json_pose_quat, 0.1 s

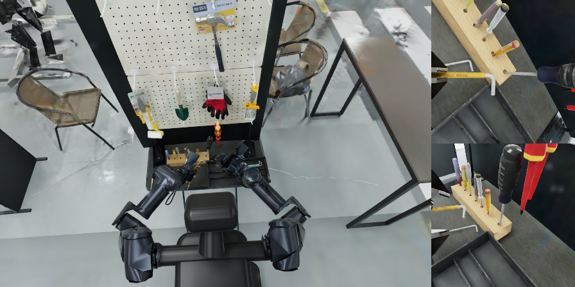R 524 -34 222, 52 45 -73, -43 -59 -68, 38. L 521 97 140, 56 -24 -79, -54 -83 -13, 7. Camera -159 -25 1448, 55 -1 -84, -6 -100 -3
{"right": {"position": [0.524, -0.034, 0.222], "rotation": [0.324, -0.874, 0.315, -0.179], "gripper": 0.038}, "left": {"position": [0.521, 0.097, 0.140], "rotation": [0.030, 0.901, -0.292, 0.320], "gripper": 0.007}}

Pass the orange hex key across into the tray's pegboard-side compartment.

{"right": {"position": [0.522, -0.023, 0.229], "rotation": [0.333, -0.876, 0.298, -0.180]}, "left": {"position": [0.513, 0.068, 0.165], "rotation": [0.032, 0.880, -0.331, 0.340], "gripper": 0.000}}
